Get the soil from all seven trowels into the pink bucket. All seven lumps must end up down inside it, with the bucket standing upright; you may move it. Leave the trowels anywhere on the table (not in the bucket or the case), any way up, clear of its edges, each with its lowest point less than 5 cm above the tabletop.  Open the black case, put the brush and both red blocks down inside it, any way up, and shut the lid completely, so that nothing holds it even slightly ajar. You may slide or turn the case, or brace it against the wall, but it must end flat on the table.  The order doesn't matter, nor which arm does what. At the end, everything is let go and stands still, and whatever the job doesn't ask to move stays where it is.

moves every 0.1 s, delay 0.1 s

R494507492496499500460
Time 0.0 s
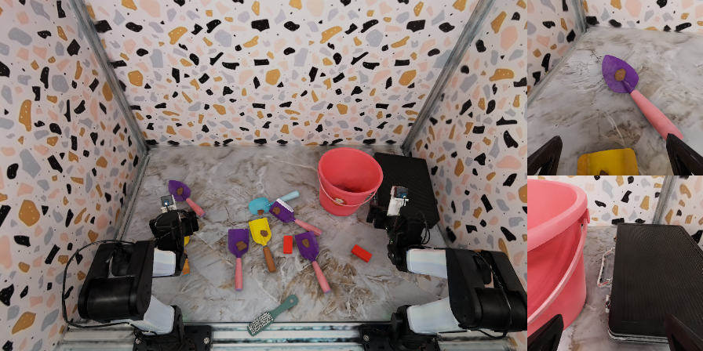C550 R606692383515534593599496485093 L428699377473543586596502529093

R488513483493498500460
R481516473490497500473
R474516467489495500493
R472514465490495500500
R473516464489496500500
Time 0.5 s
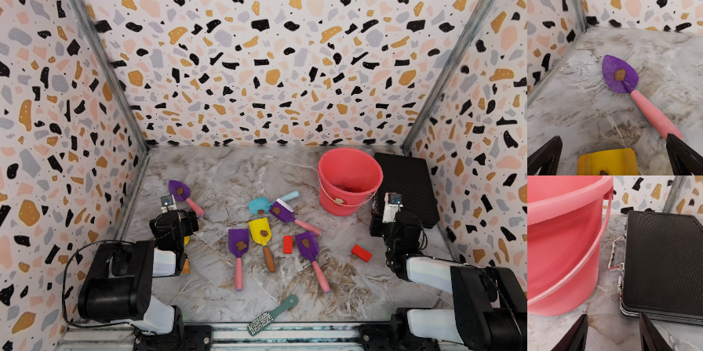C550 R599694376510540591599495492047 L428699377473543586596502529093

R473517463489497499500
R474517462489498499500
R476516462489498499500
R479516462490499498500
R480516463490500498500
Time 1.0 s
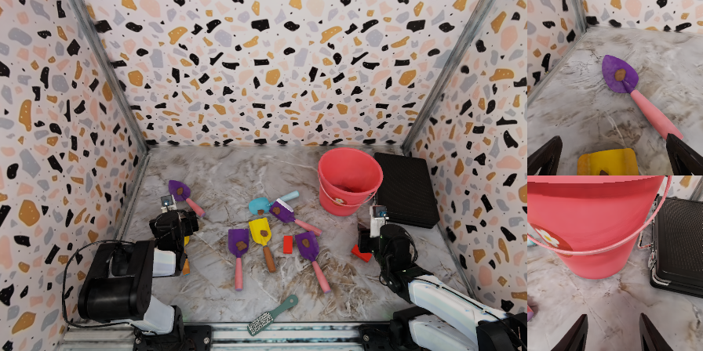C550 R585696364500546589600494503047 L428699377473543586596502529093

R481516463491500498500
R482514464491500498500
R483511466493501498500
R482509468493501498500
R481505470495501499500
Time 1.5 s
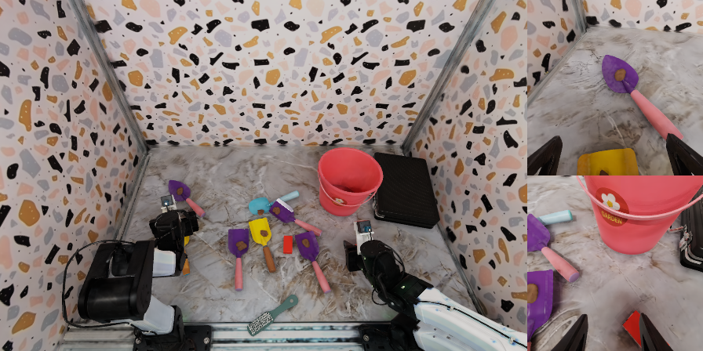C550 R571699350491553584599494515047 L428699377473543586596502529093

R479499473497501501500
R477494476498501502500
R476493478498501503500
R476493479498501504500
R486494487499503503500
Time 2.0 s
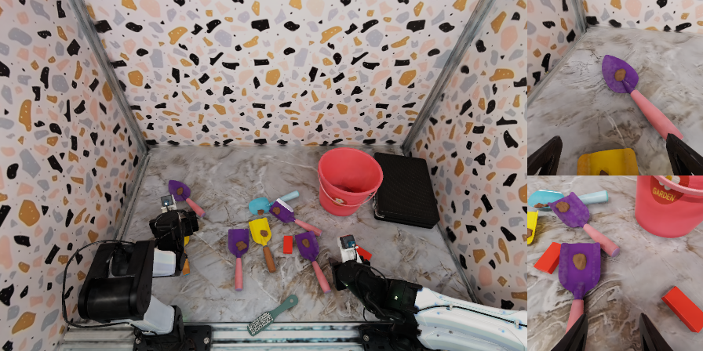C550 R557700338481558579597496526047 L428699377473543586596502529093

R488496490500503503500
R489497491501503503500
R485497490501501504500
R487496493501501504500
R491497497502502503500
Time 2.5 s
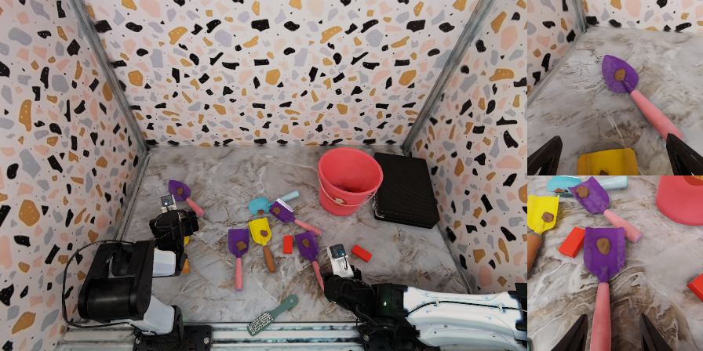C550 R551703331478562576596498530047 L428699377473543586596502529093

R493498499502502503500
R494498500503502503500
R494498500503502503500
R495500500503502502500
R498501500503502501500
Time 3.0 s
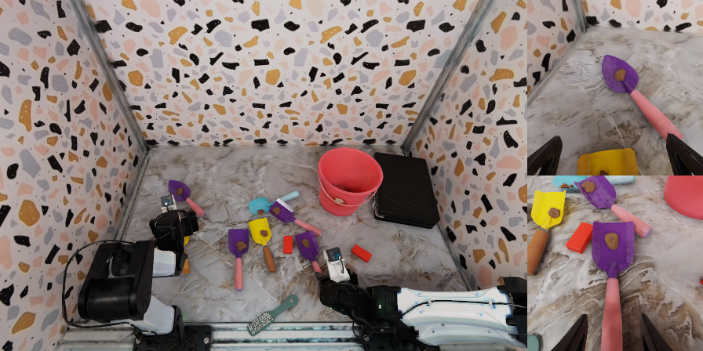C550 R548704330476562575595500530047 L428699377473543586596502529093

R501501502503502500500
R503502502503502500500
R504503502503502499500
R505502502503502499500
R504500502503502499500
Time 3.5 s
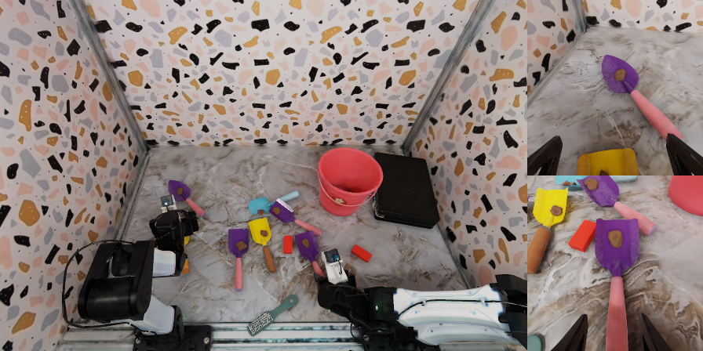C550 R547706329475562575595501531047 L428699377473543586596502529093

R504499502503502499500
R505499502503502499500
R505499502503502498500
R504500502502502499500
R503500501
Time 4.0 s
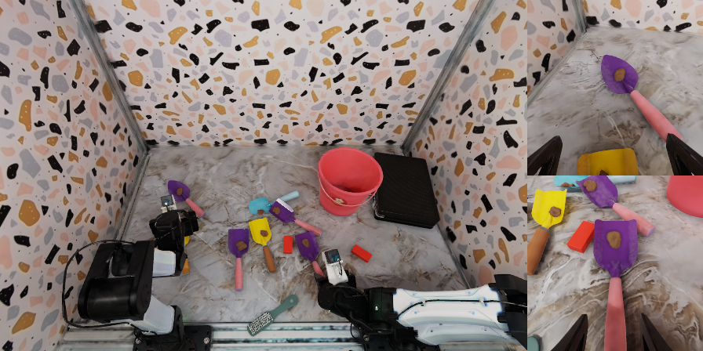C550 R547706330476561576595500530047 L428699377473543586596502529093

R502500500
hold
hold
hold
hold
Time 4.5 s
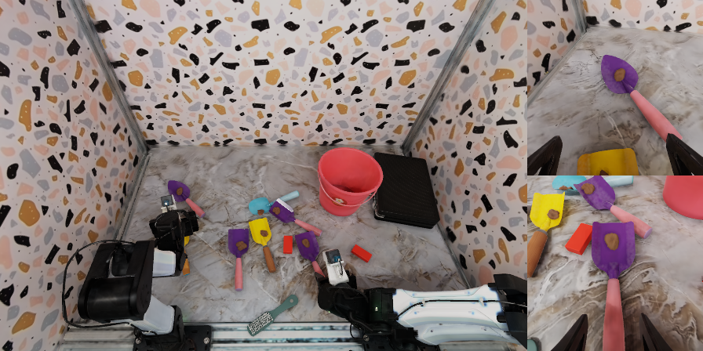C550 R548705330477560577596500529047 L428699377473543586596502529093

R491504502501500505500
R481506505502500511500
R482515505502500510500
R484519505502500508500
R490518504501500505500
R495517503500500502500
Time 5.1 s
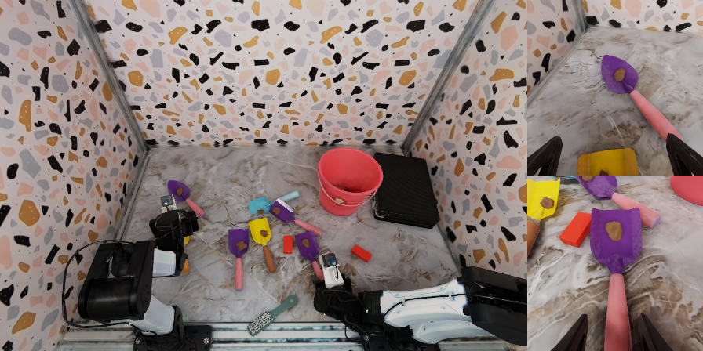C550 R546712330477560577596501529047 L428699377473543586596502529093

R498510502500500501500
R500507501500500500500
R500503501500499500483
R501503501500500500483
R502503500499499499485
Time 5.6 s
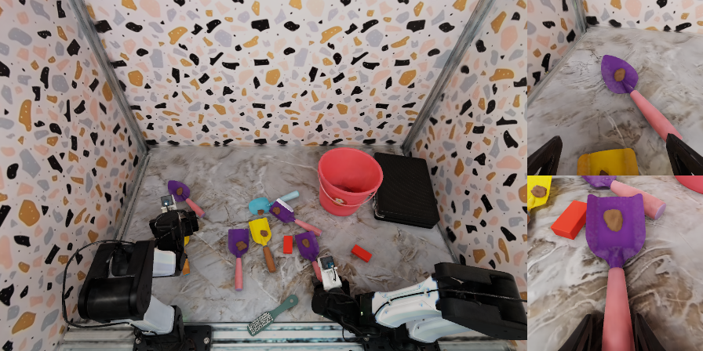C550 R546717331477560577596500528035 L428699377473543586596502529093

R501503500499499499493
R501503500499499499490
R501503499499499499493
R501495499499499499479
R501487499499499499479
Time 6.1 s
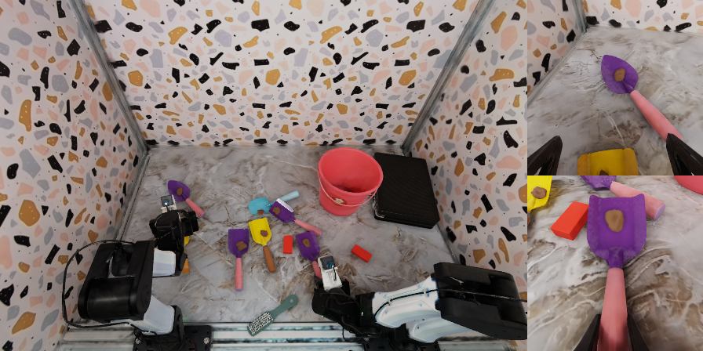C550 R546717331477559577596500528022 L428699377473543586596502529093

R501471499499499499479
R499457500
R496453501
R499458500
R504478499498500495490
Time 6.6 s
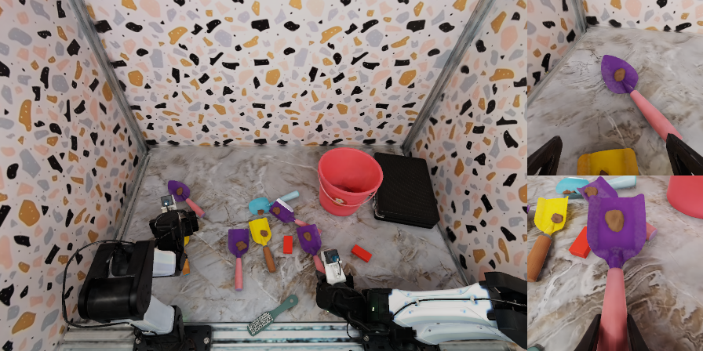C550 R546706331475558577596503529022 L428699377473543586596502529093

R505490499498499495490
R502495499499499497490
R498493500
R494491500
R493490501
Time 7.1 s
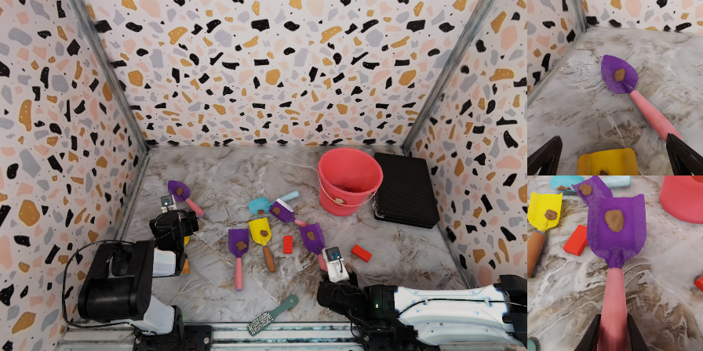C550 R549703330479561576596497528022 L428699377473543586596502529093

R493490501501500503490
R494491501
R496495501
R499498501
hold
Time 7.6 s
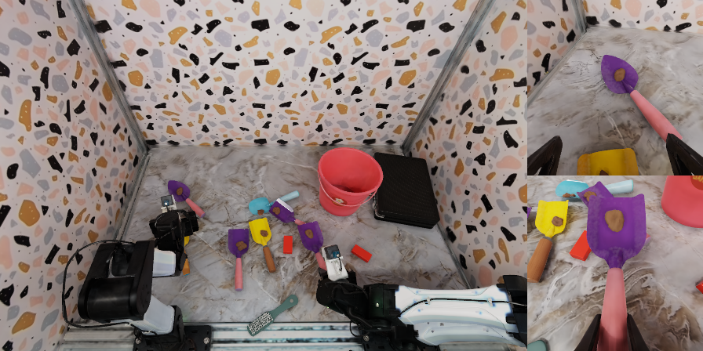C550 R547701331478560577596499529022 L428699377473543586596502529093

hold
R512496497498504494490
R524492494495507488490
R524473492495511489490
R522458492495515491490
R518443495495519495490
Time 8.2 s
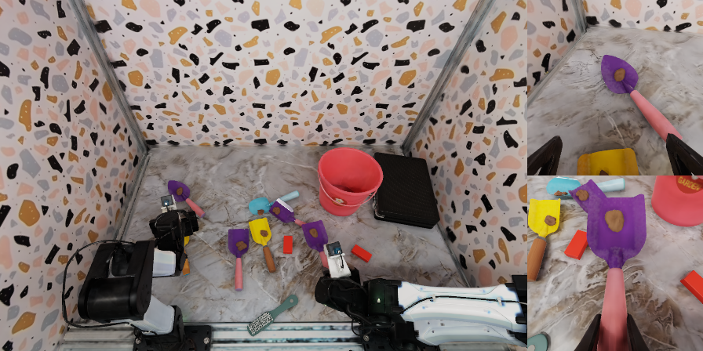C550 R549694329485565575597495524022 L428699377473543586596502529093

R518437500495522496490
R517443510494524498490
R516450518493525500490
R518464525493524501490
R515475524492521501490
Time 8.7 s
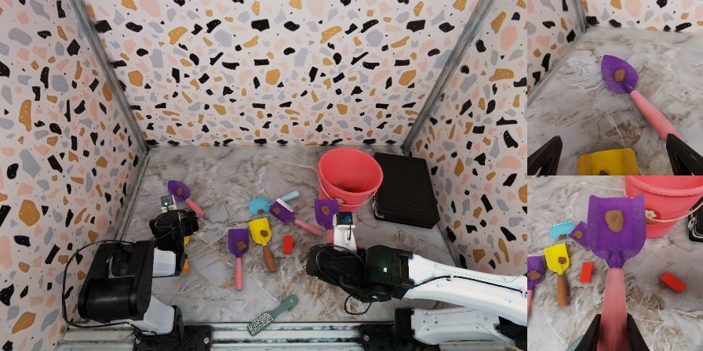C550 R548666334499568573600505497022 L428699377473543586596502529093

R516484525491518501490
R515487526491518500490
R515489528490518501490
R514490529490517501490
R515495531490517501490
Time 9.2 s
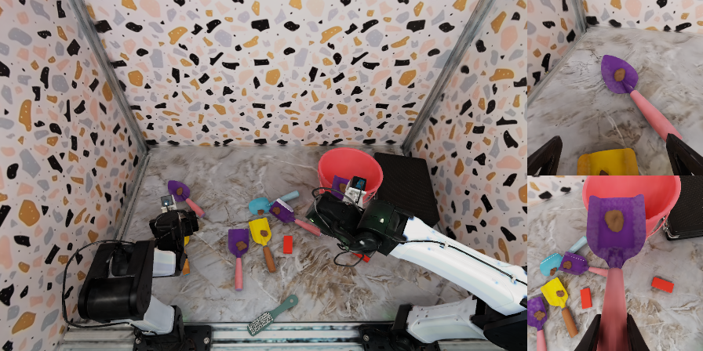C550 R553655348514574566595510470022 L428699377473543586596502529093

R515498532490517501490
R513503533490517502490
R512506534489517502490
R509511534488515506490
R507514534487513509490
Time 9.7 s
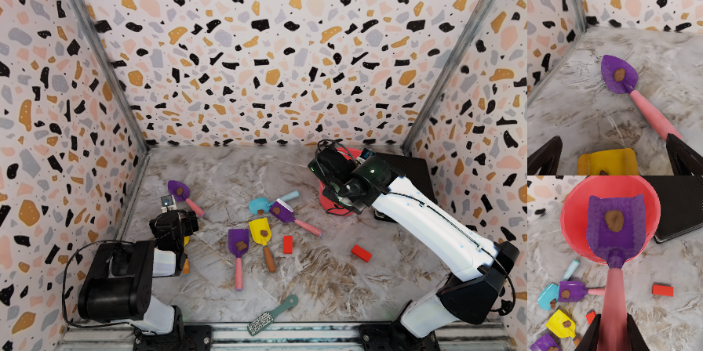C550 R558651362524579557585511449022 L428699377473543586596502529093

R504520531485509514490
R501525529484505519490
R501530522482500522490
R500532519482497524490
R497532517482495525490
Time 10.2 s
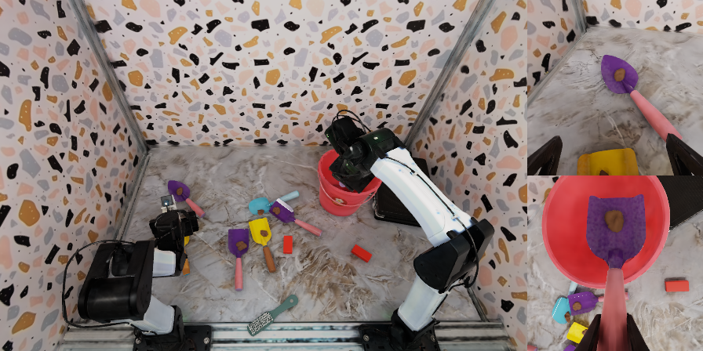C550 R564656377517590541572517433022 L428699377473543586596502529093

R495531517482494526490
R494531517482493526490
R495530515482493526490
R497530514482494526490
R499530512481494526490
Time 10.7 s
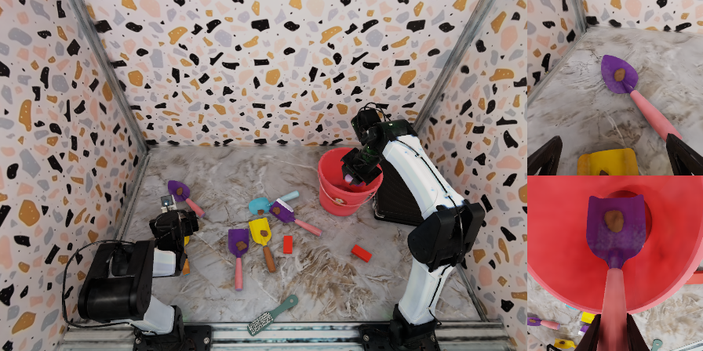C550 R569668386488597521565524428022 L428699377473543586596502529093

R500527513485495522490
R500523513489496517490
R495515505493496512490
R491507498495496508490
R490503494496496505490
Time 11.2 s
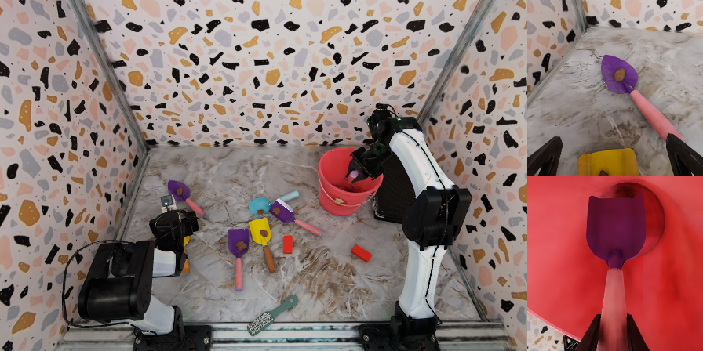C550 R573676394470595510560527425022 L428699377473543586596502529093

R491503494497497502490
R492499493501499495490
R493495490505500489490
R491487482508500483490
R492477478512501480490
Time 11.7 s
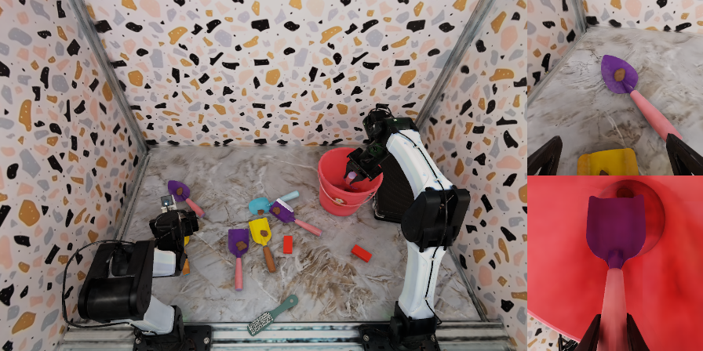C550 R572676393475596511563525427022 L428699377473543586596502529093

R494471477513502479490
R496474476513504478490
R498479477512505477490
R500482476511505476490
R501481477511505475490
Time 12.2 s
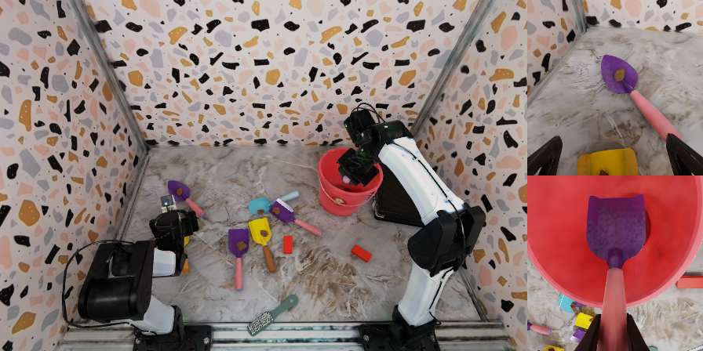C550 R566664383500596528571520432022 L428699377473543586596502529093

R503480476511505475490
R499478474512504476490
R493477473513503478490
R498485480510503483490
R506492489506504489490
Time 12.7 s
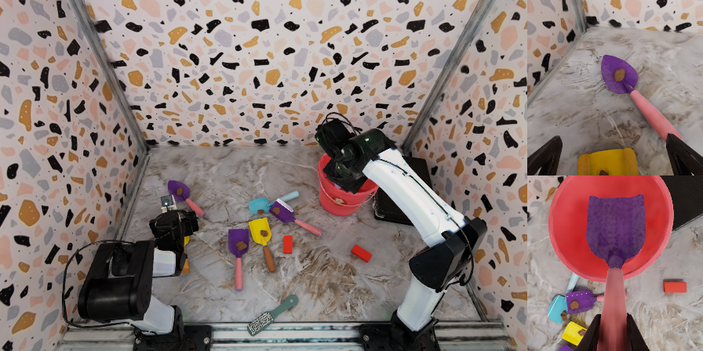C550 R559654375522587544576513437022 L428699377473543586596502529093

R513497496503505493490
R515500497501505494490
R512501496500503495490
R510502496499503496490
R508501496499502497490
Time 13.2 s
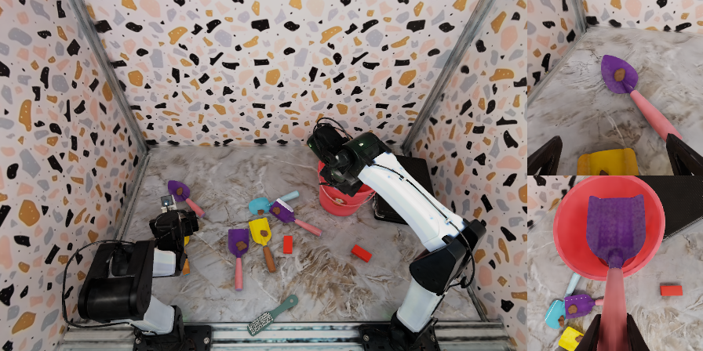C550 R560653374528583547576511436022 L428699377473543586596502529093

R505501498
R503501498
hold
hold
hold
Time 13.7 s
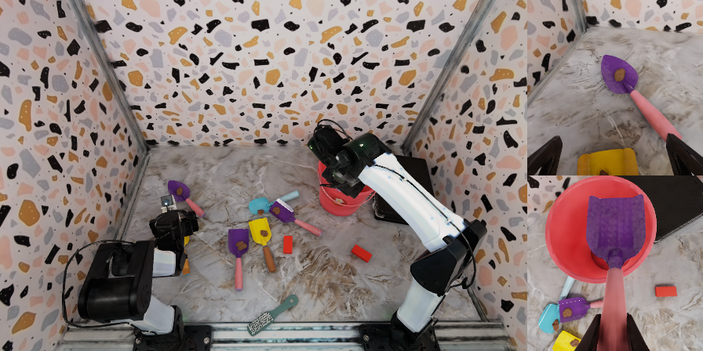C550 R562653373531583546575509434022 L428699377473543586596502529093

hold
R498496496503494502490
R497493492506488503490
R499489480507481502490
R500485474508476502490
R498486469507472501490
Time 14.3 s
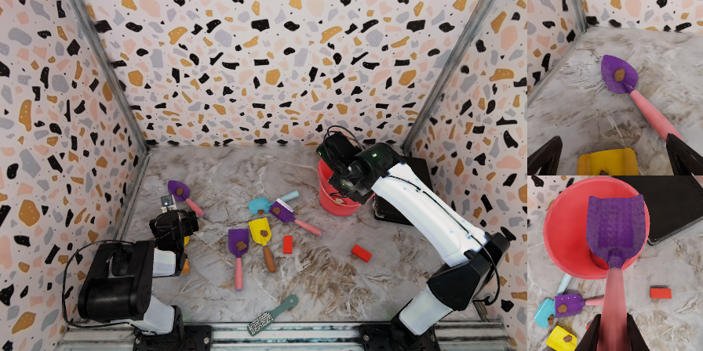C550 R564653369528582550578510439022 L428699377473543586596502529093

R496489467505471501490
R493493468505469501490
R491495469504468501490
R488499472505467501490
R486501476506466502490
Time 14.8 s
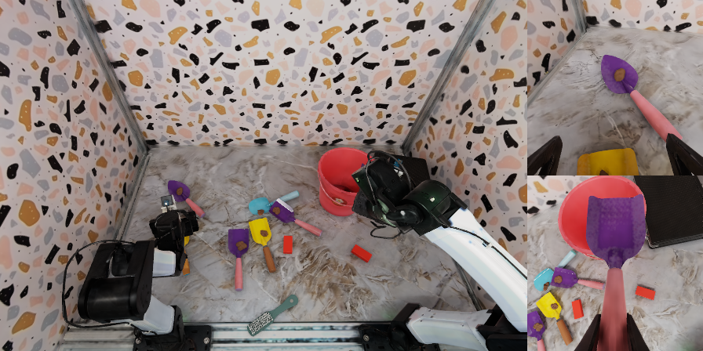C550 R571647351510577564594514469022 L428699377473543586596502529093

R483507480507465502490
R481509483507465502490
R480512487508465502490
R479513489508464503490
R478516491509463503490
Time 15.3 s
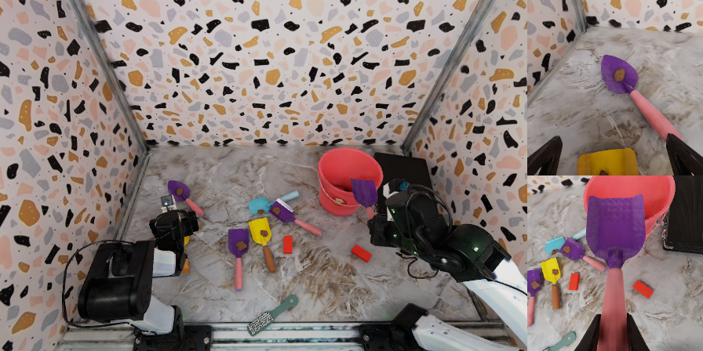C550 R572653340488573568599514503022 L428699377473543586596502529093

R476516491510462503490
R475518493511461503490
R474519493512460503490
R476523496513460503490
R475524496514459503490
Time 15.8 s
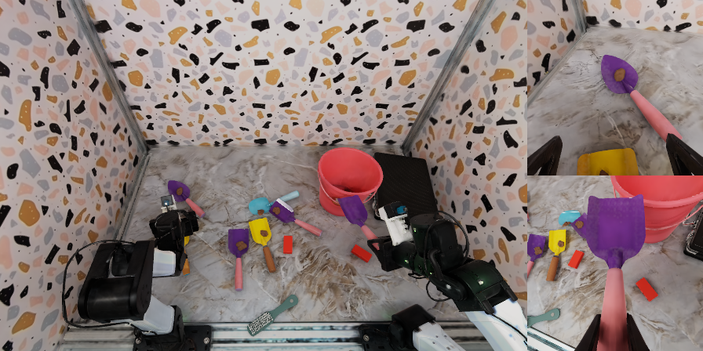C550 R574667334468569564593512534022 L428699377473543586596502529093

R477523498515459503490
R477523498517458503490
R478522500518459503490
R480522501519460503490
R482522503520461502490
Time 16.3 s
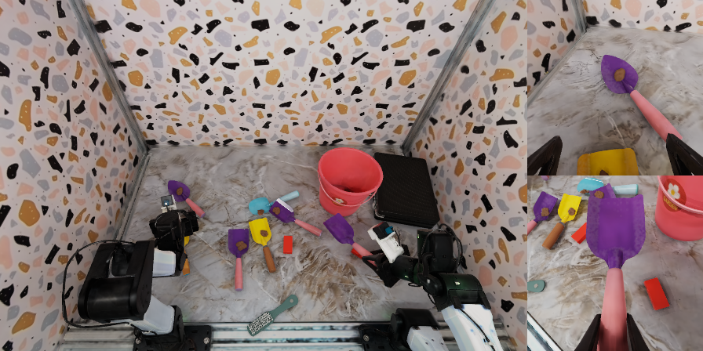C550 R574685332450568554578508562022 L428699377473543586596502529093

R484524504520461502490
R487525505520464502490
R489525507520465503490
R490524508520469504490
R491524510519473504490
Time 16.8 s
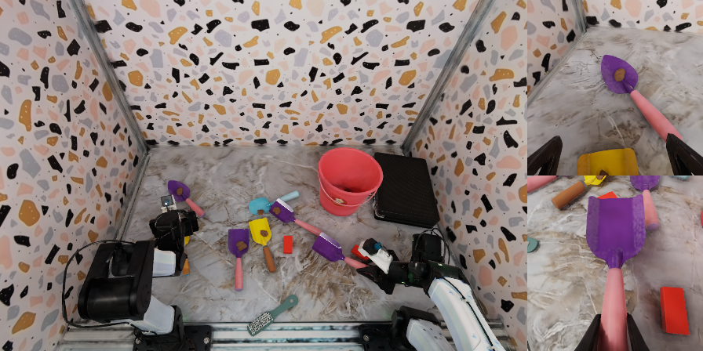C550 R573701331438568540555502583022 L428699377473543586596502529093

R491522510518480505490
R491520511516485506490
R489515505511490508490
R487512499505493510490
R487504498504495511490
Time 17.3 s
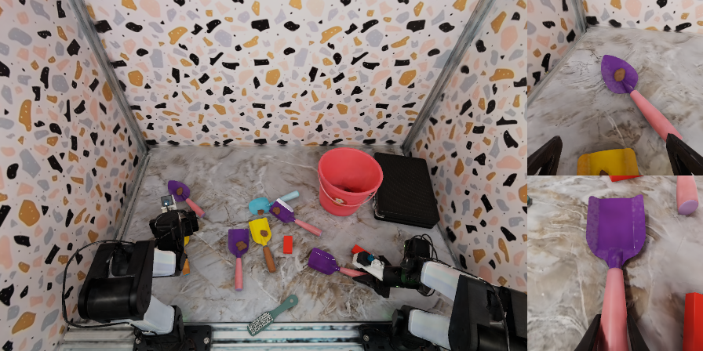C550 R573716331431567530536496593022 L428699377473543586596502529093

R489503495501496509490
R491501494500497506530
R493501493499498505530
R493500494498498505524
R493500493498498505500
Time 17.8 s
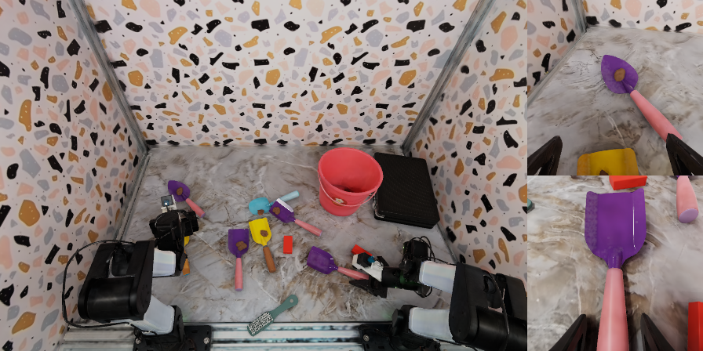C550 R572717332428562531535495593050 L428699377473543586596502529093

R493500493498498505500
R493500493498498505500
R493490493498498504500
R494480495499498503500
R495462499
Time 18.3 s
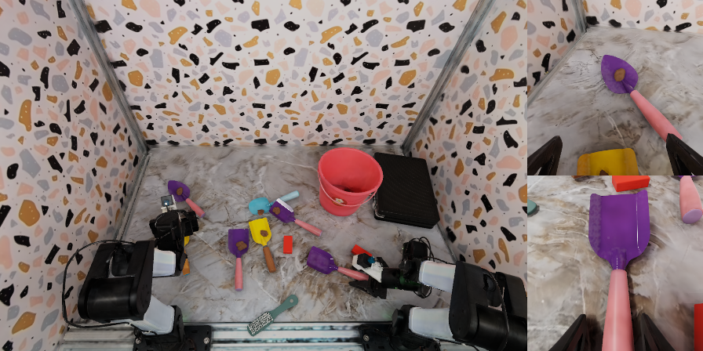C550 R571717330427562529535497594050 L428699377473543586596502529093

R495447505501500503500
R493447516502502503500
R489455520500505505500
R484466525499507506500
R483469533501508506500
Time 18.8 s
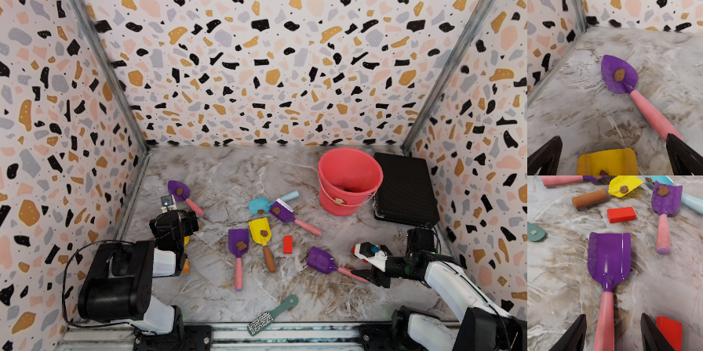C550 R569702334427560532534491594050 L428699377473543586596502529093

R481468542505509506500
R481466549507510506500
R478468552508510507500
R477469554508511507500
R475471555508511508500
